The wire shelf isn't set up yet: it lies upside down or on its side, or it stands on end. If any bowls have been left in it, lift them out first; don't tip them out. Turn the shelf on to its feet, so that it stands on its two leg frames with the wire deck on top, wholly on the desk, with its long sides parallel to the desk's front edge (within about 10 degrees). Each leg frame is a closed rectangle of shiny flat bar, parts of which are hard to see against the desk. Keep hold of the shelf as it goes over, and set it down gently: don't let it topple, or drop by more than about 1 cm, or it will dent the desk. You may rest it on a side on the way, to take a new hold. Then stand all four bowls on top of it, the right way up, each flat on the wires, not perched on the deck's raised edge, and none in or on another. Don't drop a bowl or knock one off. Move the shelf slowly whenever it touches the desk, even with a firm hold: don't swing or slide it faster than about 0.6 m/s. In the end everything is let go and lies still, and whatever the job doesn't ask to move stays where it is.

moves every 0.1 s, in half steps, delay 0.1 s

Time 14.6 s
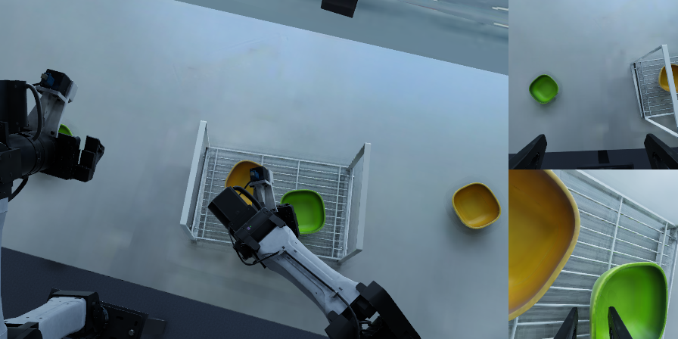C571 R513755312532584543591460510021 L428689323510586549596504473095

R500498498499500502489
R498500499
hold
hold
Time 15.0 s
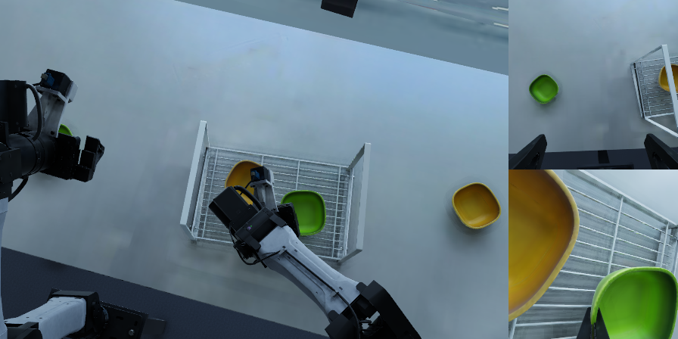C571 R514755312532585543591461510003 L428689323510586549596504473095

R500462500
R500426498
R506378500
R515340502505504503498
R531322492505506503498
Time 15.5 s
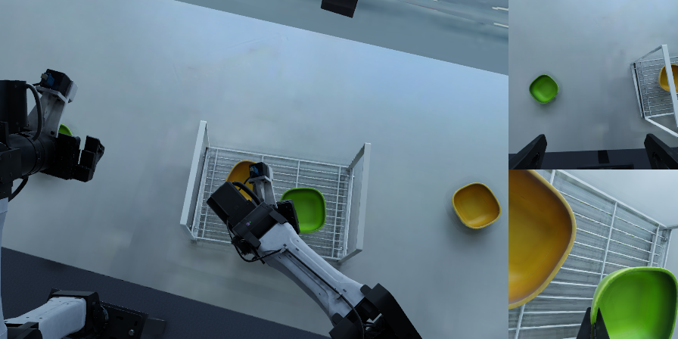C571 R513748312532585542591461510003 L428689323510586549596504473095

R547324480502506500498
R567340463497508497498
R579354454494508493498
R564400459494506493498
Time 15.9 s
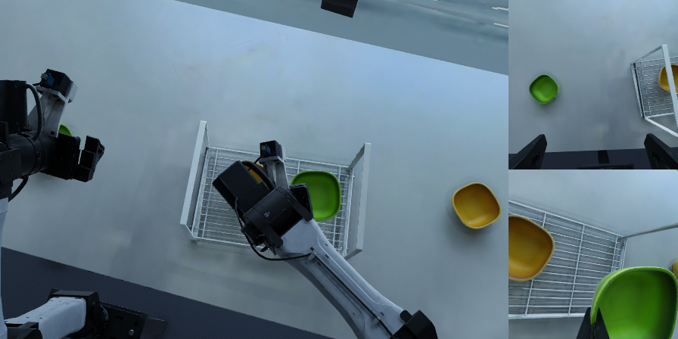C571 R518723312531585544593463506003 L428689323510586549596504473095

R542440469495504495498
R521472478497500495498
R509484487
R504482493
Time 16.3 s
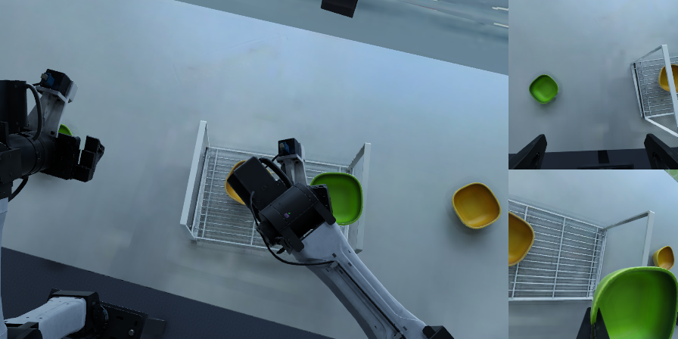C571 R524715309534585540592461505003 L428689323510586549596504473095

R503482495
R503482497
R502482500
R500484500
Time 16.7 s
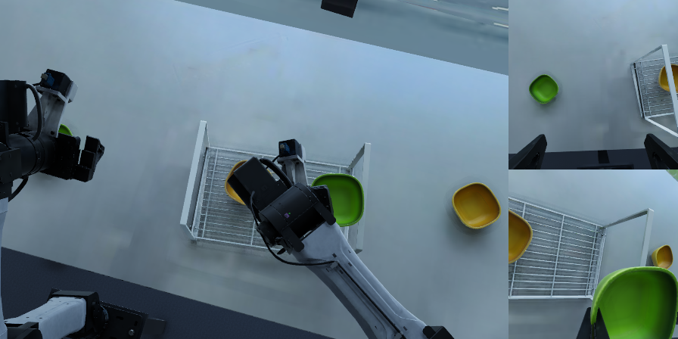C571 R524715308534585539592461505003 L428689323510586549596504473095

R500488500
R502494501
hold
hold
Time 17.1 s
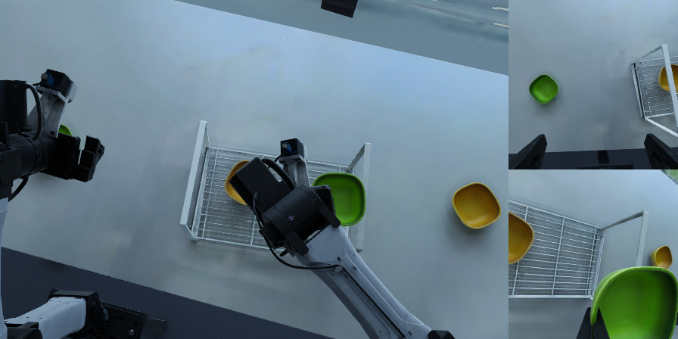C571 R525713308533585541592462505003 L428689323510586549596504473095

hold
R526502489500504500498
R554502476499508502498
R557502473499508502498
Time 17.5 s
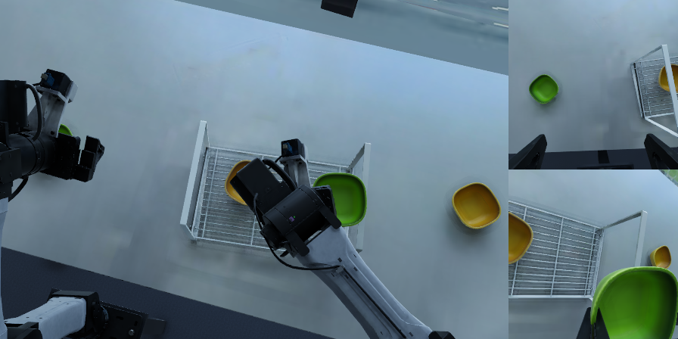C571 R526712307534585541592461504003 L428689323510586549596504473095

R566502473499512502498
R564508474497510505498
R572518468495512503498
R552516477495508503498
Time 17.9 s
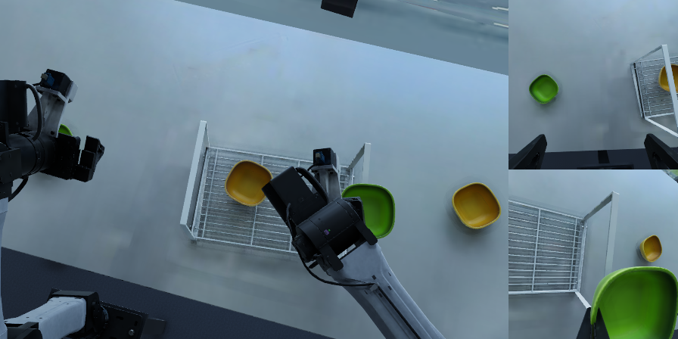C571 R538711302536585539592461498003 L428689323510586549596504473095

R550514477495508505498
R551518475496506507498
R570522466491510506498
R551518473494506508498
